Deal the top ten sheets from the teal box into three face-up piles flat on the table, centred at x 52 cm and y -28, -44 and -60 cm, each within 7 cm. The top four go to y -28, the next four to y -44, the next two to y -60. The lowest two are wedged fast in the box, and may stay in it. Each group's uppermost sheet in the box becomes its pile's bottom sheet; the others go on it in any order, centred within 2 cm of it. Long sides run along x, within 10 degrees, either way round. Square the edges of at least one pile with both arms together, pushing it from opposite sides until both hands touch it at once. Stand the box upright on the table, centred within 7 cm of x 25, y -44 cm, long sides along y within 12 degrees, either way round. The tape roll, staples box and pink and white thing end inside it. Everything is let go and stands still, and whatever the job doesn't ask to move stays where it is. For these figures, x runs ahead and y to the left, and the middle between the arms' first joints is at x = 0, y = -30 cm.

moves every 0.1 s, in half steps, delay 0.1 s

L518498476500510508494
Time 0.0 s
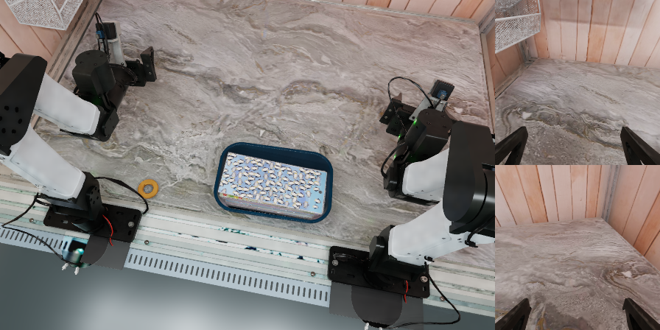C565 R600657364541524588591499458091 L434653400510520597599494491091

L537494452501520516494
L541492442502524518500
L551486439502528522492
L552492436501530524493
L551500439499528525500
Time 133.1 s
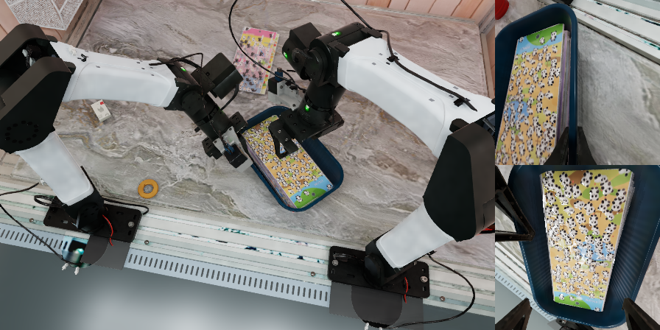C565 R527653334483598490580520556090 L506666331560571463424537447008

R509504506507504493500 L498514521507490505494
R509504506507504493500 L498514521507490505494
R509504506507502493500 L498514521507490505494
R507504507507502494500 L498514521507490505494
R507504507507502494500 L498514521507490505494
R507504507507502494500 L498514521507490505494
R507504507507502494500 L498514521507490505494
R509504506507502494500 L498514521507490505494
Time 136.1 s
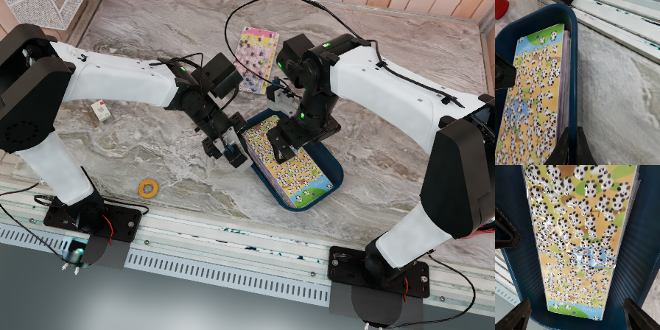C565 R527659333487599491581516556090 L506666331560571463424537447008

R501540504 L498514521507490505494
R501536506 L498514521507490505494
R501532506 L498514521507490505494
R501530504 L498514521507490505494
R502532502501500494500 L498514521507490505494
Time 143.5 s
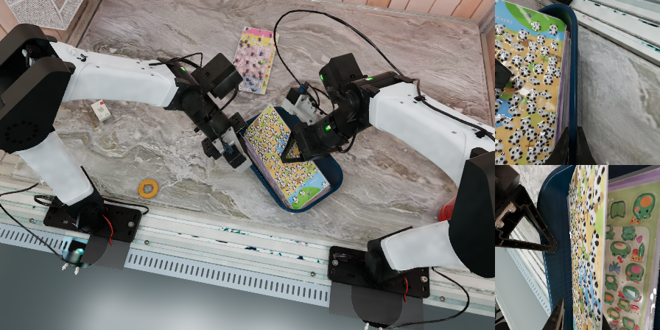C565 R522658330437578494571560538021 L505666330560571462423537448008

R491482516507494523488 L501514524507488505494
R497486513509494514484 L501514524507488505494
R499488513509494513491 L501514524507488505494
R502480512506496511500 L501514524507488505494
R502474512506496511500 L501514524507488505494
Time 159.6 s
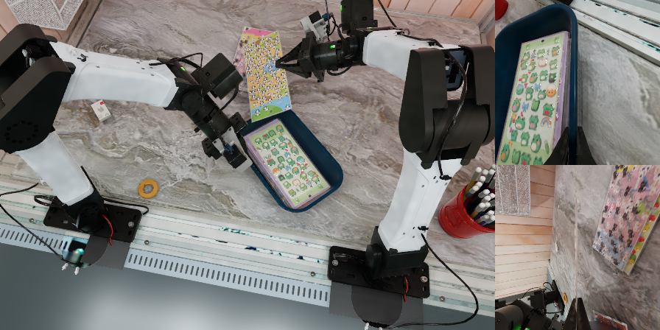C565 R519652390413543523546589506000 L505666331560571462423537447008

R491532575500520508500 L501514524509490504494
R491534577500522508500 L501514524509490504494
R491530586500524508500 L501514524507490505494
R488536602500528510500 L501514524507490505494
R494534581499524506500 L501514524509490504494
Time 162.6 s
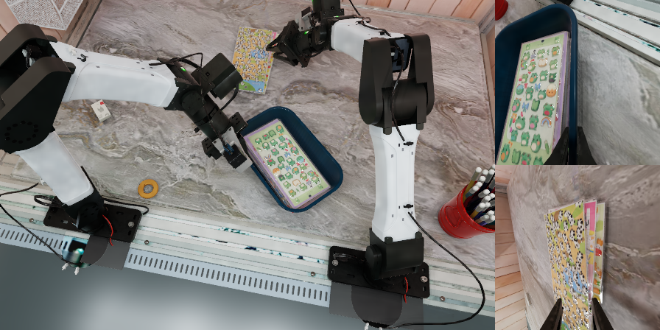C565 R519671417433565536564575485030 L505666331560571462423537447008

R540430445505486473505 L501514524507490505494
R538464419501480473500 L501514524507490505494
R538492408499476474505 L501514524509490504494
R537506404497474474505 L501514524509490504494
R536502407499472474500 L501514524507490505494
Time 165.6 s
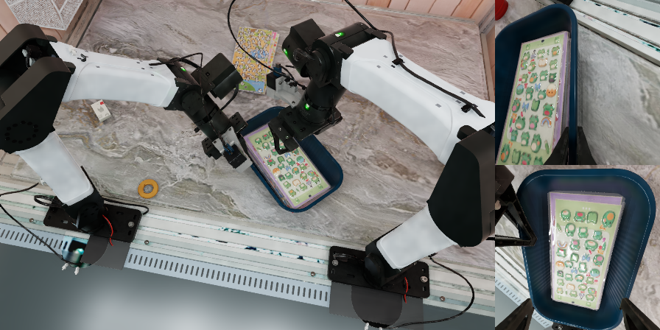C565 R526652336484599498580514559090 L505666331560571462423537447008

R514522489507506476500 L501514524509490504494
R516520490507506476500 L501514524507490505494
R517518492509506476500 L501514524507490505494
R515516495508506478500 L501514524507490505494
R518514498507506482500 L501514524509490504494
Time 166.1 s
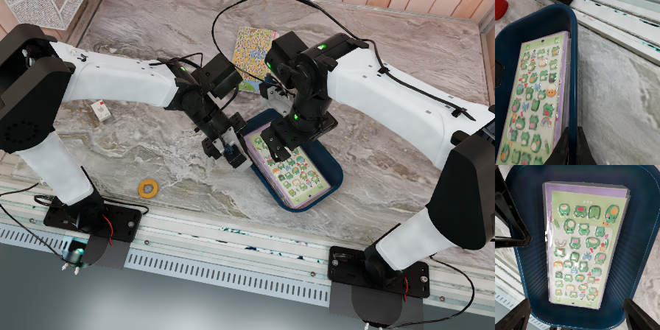C565 R525654333493600500580506560090 L505666331560571462423537447008

R521510502505508487500 L501514524509490504494
R521510504503506487500 L501514524507490505494
R521510502504506489500 L501514524507490505494
R519510502504504489500 L501514524507490505494
R518510500502504489500 L501514524509490504494
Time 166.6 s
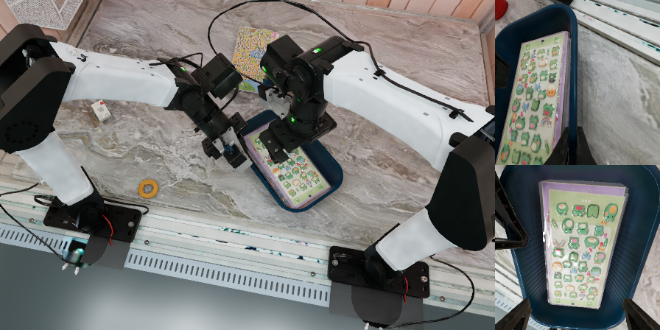C565 R525654333494600502581504559090 L505666331560571462423537447008

R518508500502504489500 L501514524509490504494
R518508500502504489500 L501514524507490505494
R518508500502504489500 L501514524507490505494
R518508500502504489500 L501514524509490504494
R518508500502504489500 L501514524509490504494
R516508499502502491500 L501514524507490505494
R512508498501502494500 L501514524507490505494
R508504498 L501514524507490505494
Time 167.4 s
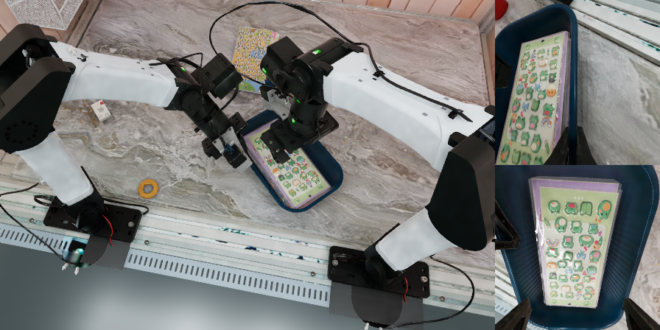C565 R527655333498600502582500558090 L505666331560571462423537447008

L501514524509490504494
L501514524509490504494
L501514524507490505494
R500526500499500496500 L501514524507490505494
R498548500497502495500 L501514524507490505494
R496560503496502493500 L501514524509490504494
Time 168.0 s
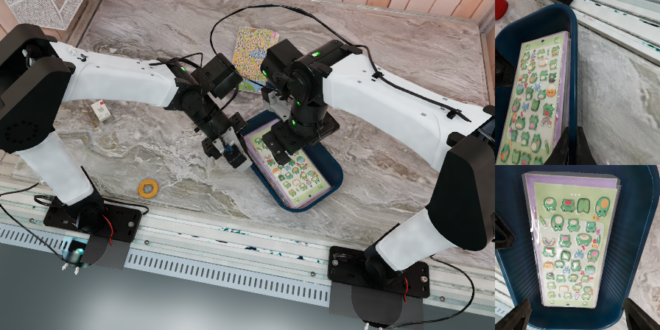C565 R528658332500600502582499557090 L505666331560571462423537447008

R493550507497502495500 L501514524509490504494
R494546509 L501514524507490505494
R494538509500502498500 L501514524507490505494
R495538507 L501514524509490504494
R495536507497500496500 L501514524509490504494
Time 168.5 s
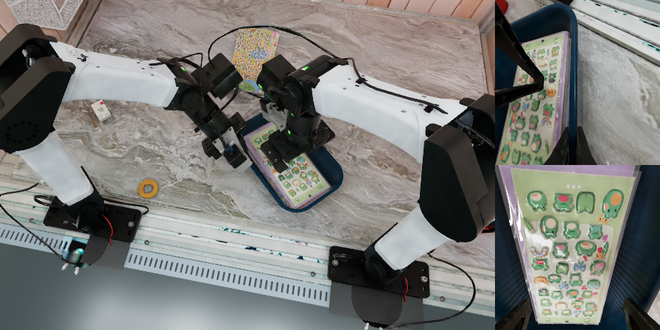C565 R527665333502600501583498556090 L505666331560571462423537447008

R497530505 L501514524507490505494
R496528503 L501514524507490505494
R496528501 L501514524507490505494
R498530500 L501514524509490504494
R498528500 L501514524509490504494
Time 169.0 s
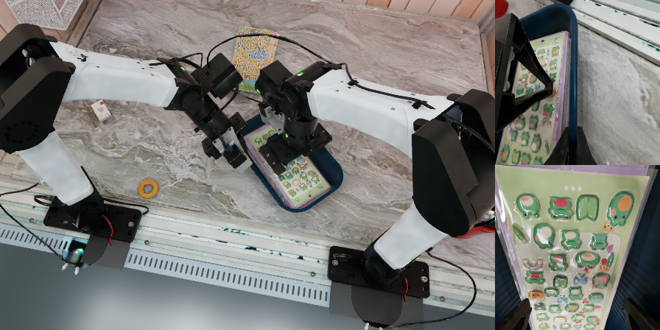C565 R527669333503600501582498556090 L505666331560571462423537447008

R498522500 L501514524507490505494
R498516502 L501514524507490505494
R498514502 L501514524509490504494
R498514500 L501514524509490504494
R500514500 L501514524509490504494
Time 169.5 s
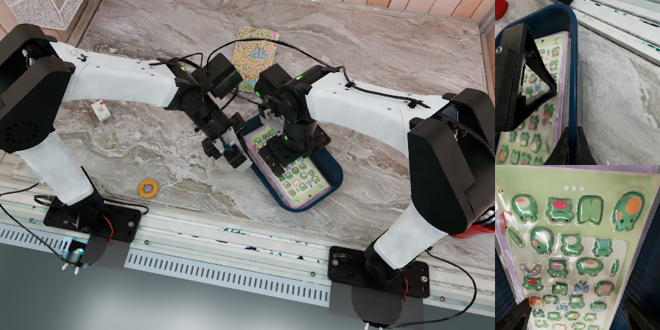C565 R527670333502600501583498556090 L505666331560571462423537447008

R500514500 L501514524507490505494
R500514500 L501514524509490504494
R500514500 L501514524509490504494
R500514500 L501514524507490505494
R500512498 L501514524507490505494
R500512498 L501514524509490504494
R493510493 L501514524509490504494
R485510489 L501514524507490505494
R480508484 L501514524507490505494
R476508484496500501500 L501514524509490504494
R485506489 L501514524509490504494
R481504486489502508500 L501514524507490505494
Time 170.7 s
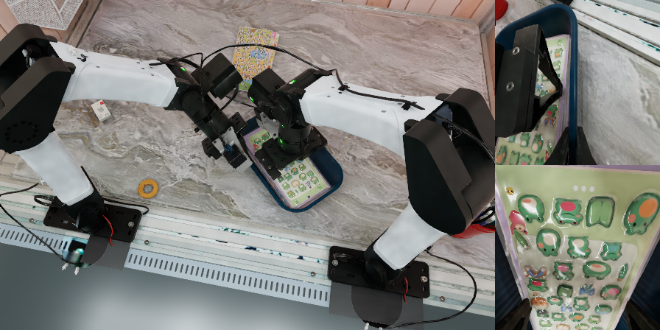C565 R525671332505600503582494557090 L505666331560571462423537447008

R476500482485500515500 L501514524507490505494
R476500482485500515500 L501514524509490504494
R474504483489500508500 L501514524509490504494
R474508485496500501500 L501514524507490505494
R477512486498500498500 L501514524507490505494
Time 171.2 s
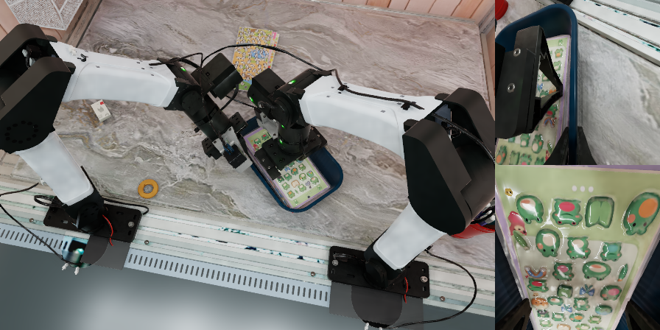C565 R525671332506600503583494556091 L505666331560571462423537447008

R479516486498498498500 L501514524509490504494
R481516486495498503500 L501514524509490504494
R481516486493498504500 L501514524507490505494
R481516486493498506500 L501514524507490505494
R481516486491498506500 L501514524507490505494
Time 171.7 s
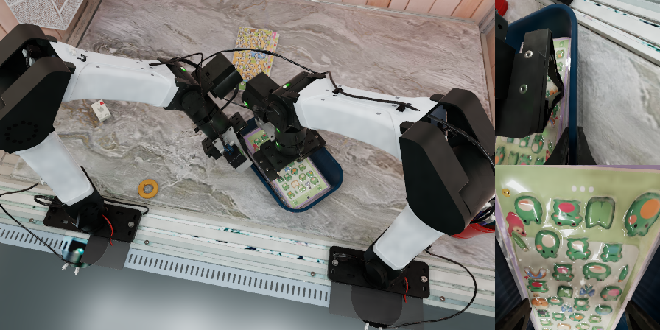C565 R525671332509599506583489555091 L505666331560571462423537447008

R481516486491498506500 L501514524507490505494
R481516486491498506500 L501514524509490504494
R481516486491498506500 L501514524509490504494
R481516486491498506500 L501514524507490505494
R481516486491498506500 L501514524509490504494
R481516486491498506500 L501514524507490505494
R481516486491498506500 L501514524507490505494
R481516486491498506500 L501514524509490504494
R481516486491498506500 L501514524507490505494
R481516486491498506493 L501514524507490505494
R483516487491498506493 L501514524509490504494
R485516489491498506485 L501514524509490504494
R485516489489498508488 L501514524507490505494
R483518487490498510492 L501514524507490505494
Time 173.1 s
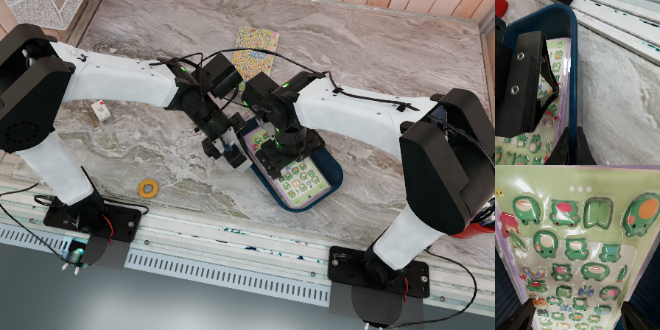C565 R527670333511599507583487554077 L505666331560571462423537447008

R478520484488496511500 L501514524509490504494
R478520484488496511500 L501514524509490504494
R478520484488496511500 L501514524507490505494
R478520484488496511500 L501514524507490505494
R478520482488496511500 L501514524509490504494
R478520482488496511500 L501514524509490504494
R478520484488496511500 L501514524509490504494
R481512486483496518500 L501514524507490505494
R485502487479496525500 L501514524507490505494
R485498489476496532500 L501514524509490504494
R485496487472494534500 L501514524507490505494
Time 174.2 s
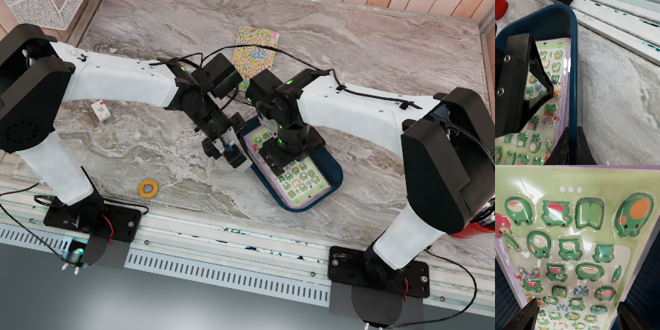C565 R527671333507600503584493554075 L505666331560571462423537447008

R483494487479494529500 L501514524507490505494
R483494487486494521500 L501514524509490504494
R479494488491494514510 L501514524509490504494
R477494486492494512510 L501514524507490505494
R477494488496496509512 L501514524507490505494
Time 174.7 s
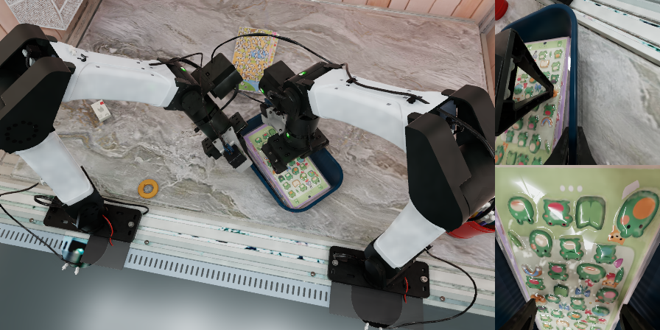C565 R526671333498600496584504554081 L505666331560571462423537447008

R480494490497496507507 L501514524509490504494
R482494491497496507500 L501514524509490504494
R484494493497498507500 L501514524507490505494
R485494495497498507500 L501514524507490505494
R485494495497498507500 L501514524509490504494
R485494495497498507500 L501514524507490505494
R484494493497498507500 L501514524507490505494
R484494493497498507500 L501514524509490504494
R485494495497498507500 L501514524509490504494
R487494495497498507500 L501514524507490505494
R487494495497498507500 L501514524507490505494
R487494495497498507500 L501514524509490504494
R485494495497498507500 L501514524509490504494
R485494495497498507500 L501514524507490505494
R487494495497498507500 L501514524507490505494
R487494495497498507500 L501514524509490504494
R487494495497498507500 L501514524509490504494
R487494495497498507500 L501514524507490505494
R487494495497498507500 L501514524507490505494
R487494495497498507500 L501514524509490504494
R487494495497498507500 L501514524509490504494
R487494495497498507500 L501514524507490505494
R487494495497498507500 L501514524507490505494
R487494497497498507500 L501514524509490504494
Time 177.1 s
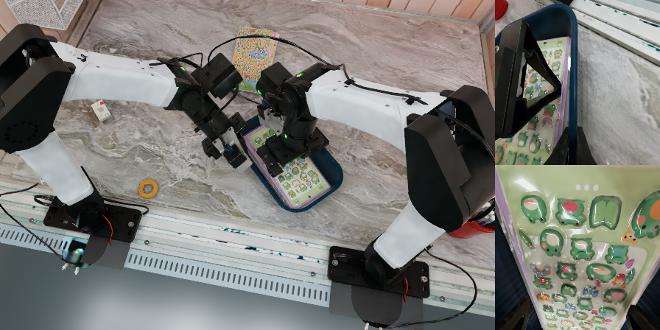C565 R525670332498600495583504555091 L505666331560571462423537447008

R489496496497498507500 L501514524509490504494
R489496496497498507500 L501514524509490504494
R489498496499498506500 L501514524507490505494
R489498496499498506500 L501514524509490504494
R489500496502498502500 L501514524509490504494
R489502496505498497500 L501514524507490505494
R491504496508498490500 L501514524509490504494
R491506496508500488500 L501514524507490505494
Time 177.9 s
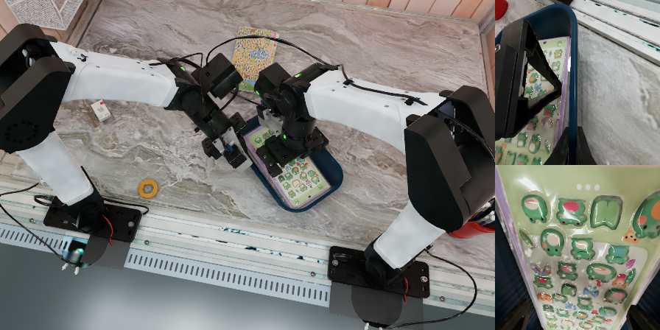C565 R525670332500600497583502556091 L505666330560571462423537447008

R493508495508500490500 L501514524509488504494
R493510497506500491500 L501514524509488504494
R493510497503500495500 L501514524509488504494
R493510497 L501514524509488504494
R491510498 L501514524509488504494
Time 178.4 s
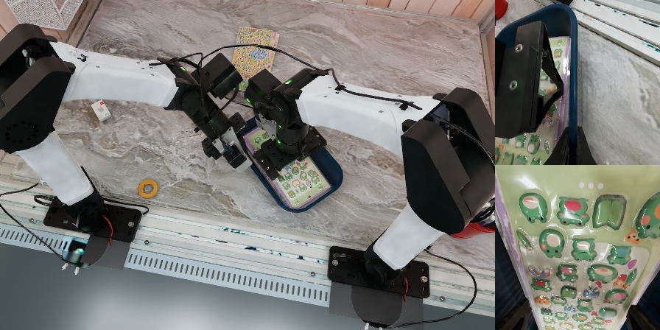C565 R525670331507600502583493556091 L505666330560571462423537448008

R493510497 L501514524509488504494
R493510497 L501514524509488504494
R493510497 L501514524507488505494
R493510497 L501514524509488504494
R493510497 L501514524509488504494
R493514497 L501514524509488504494
R494518499500500498500 L501514524507488505494
R494518499 L501514524509488504494
R494518499 L501514524509488504494
R493514497 L501514524509488504494
R493514497 L501514524509488504494
R493514497 L501514524509488504494
R493514497 L501514524507488505494
R493514497 L501514524509488504494
R493514497 L501514524509488504494
R493516497 L501514524509488504494
R494520499 L501514524509488504494
R494520499 L501514524509488504494
R494520499 L501514524509488504494
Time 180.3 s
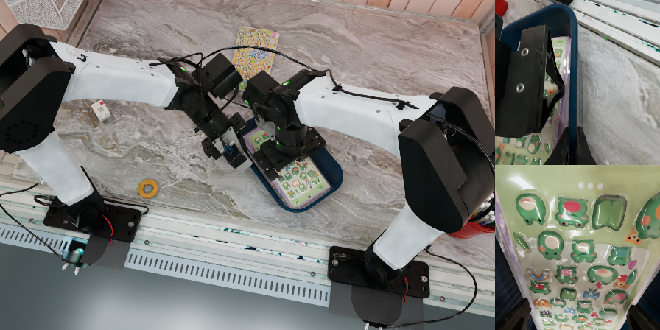C565 R525671332508600503583492556091 L505666330560571462423537448008

R493518497 L501514524509488504494
R493518497 L501514524509488504494
R493518497 L501514524509488504494
R493518497 L501514524509488504494
R493518497 L501514524509488504494
R493518497 L501514524509488504494
R496516499500498500492 L501514524509488504494
R496514501500498500492 L501514524509488504494
R498512500500498502486 L501514524509488504494
R498510500498498502487 L501514524509488504494
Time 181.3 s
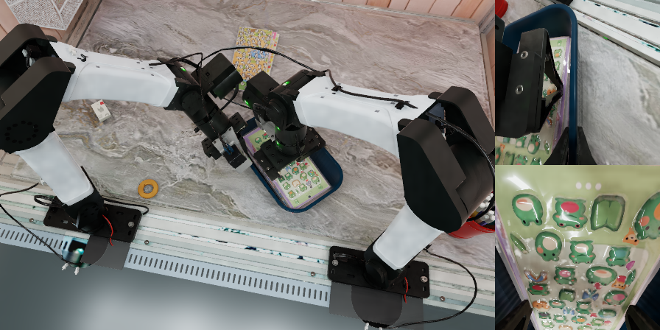C565 R526671332509600503583491555088 L505666330560571462423537448008

R498510500498498502487 L501514524509488504494
R498510500 L501514524509488504494
R498510500 L501514524507488505494
R498510500 L501514524509488504494
R498510500 L501514524509488504494
R498510500 L501514524509488504494
R498510500 L501514524509488504494
R498510500 L501514524509488504494
R503498504 L501514524509488504494
R510488508 L501514524509488504494
R510468508497498505490 L501514524509488504494
R508448511498500509490 L501514524509488504494
R511414512503500514490 L501514524509488504494
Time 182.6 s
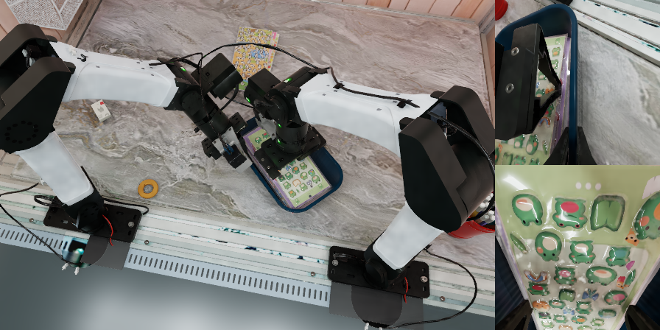C565 R525668331507600499583495556088 L505666330560571462423537448008

R515386513508500517490 L501514524509488504494
R522386516513500512490 L501514524509488504494
R534402515513500501490 L501514524509488504494
R534442517511502496490 L501514522509490504494
R531466520511502494490 L501514522509490504494
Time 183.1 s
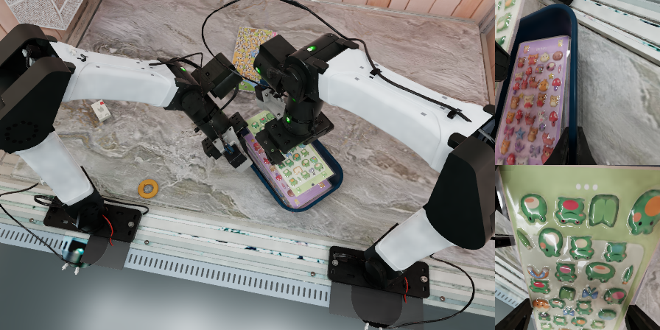C565 R524651330496600498582504557088 L505666331560571462423537447008

R526480525513502495490 L501514522509490504494
R524482528515504495490 L501514522509490504494
R523484530515504495490 L501514522509490504494
R523484530517504494490 L501514522509490504494
R523484530517504494490 L501514522509490504494
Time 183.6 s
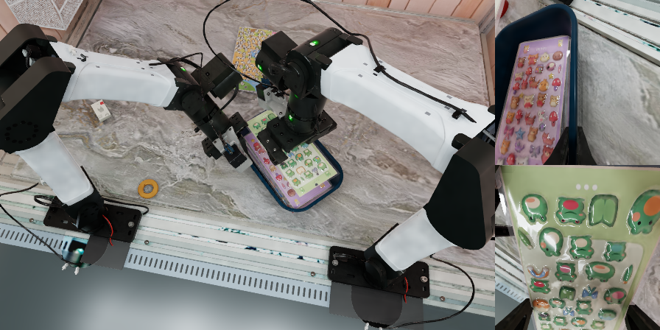C565 R524650330496600497582505558088 L505666331560571462423537447008

R523484532517504494490 L501514524509490504494
R523484532517504494490 L501514522509490504494
R523484530517504494490 L501514522509490504494
R523486532517504494490 L501514522509490504494
R523486532517504494490 L501514522509490504494
R523486532517504494490 L501514522509490504494
R523484532517504494490 L501514522509490504494
R523484532517504494490 L501514522509490504494
R521486530517504494490 L501514522509490504494
R519488531515504495490 L501514522509490504494
R519488531515504495490 L501514522509490504494
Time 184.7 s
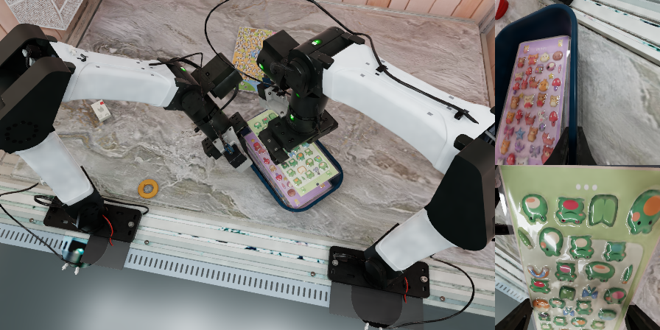C565 R525650330496600497582505558088 L505666331560571462423537447008

R518488529515504495490 L501514522509490504494
R518488529515504495490 L501514522509490504494
R518488529515504495490 L501514522509490504494
R518488529515504495490 L501514522509490504494
R518488529515504495490 L501514522509490504494
R518488529515504495490 L501514522509490504494
R515490525515504495490 L501514522509490504494
R517500513509502492490 L501514522509490504494
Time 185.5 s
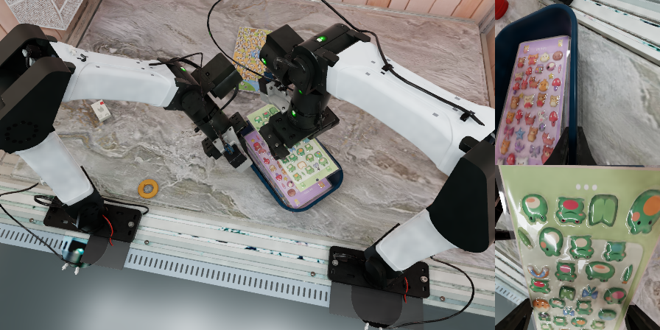C565 R525647333494600503582503557088 L505666331560571462423537447008

R515508503502500491490 L501514522509490504494
R512510500498500492490 L501514522509490504494
R512510498496500493490 L501514522509490504494
R512510498496502493490 L501514522509490504494
R512510498496502493490 L501514522509490504494
R519512525499510494490 L501514522509490504494
R527516554499520494490 L501514522509490504494
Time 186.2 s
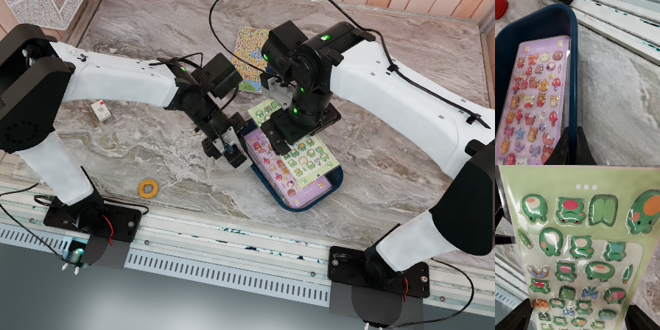C565 R526647334495600506582501557088 L505666331560571462423537447008

R534520577501526494490 L501514522509490504494
R532528585499528494490 L501514522509490504494
R531532583497528495490 L501514522509490504494
R530530584499530494490 L501514522509490504494
R530530584499530496490 L501514522509490504494
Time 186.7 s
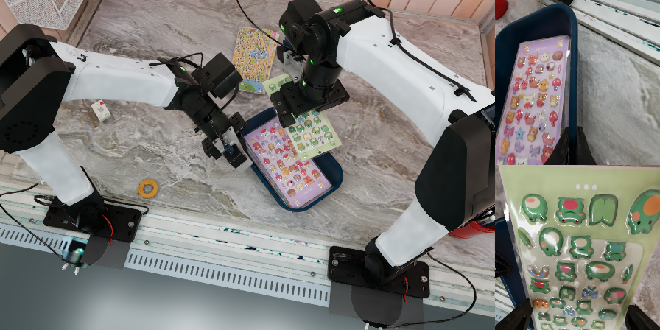C565 R531647352494599510591501541088 L505666331560571462423537447008

R529532582497532496490 L501514522509490504494
R531532581497532496490 L501514522509490504494
R531542579497532495490 L501514522509490504494
R530552577497532495490 L501514522509490504494
R529558574495530495490 L501514522507490505494
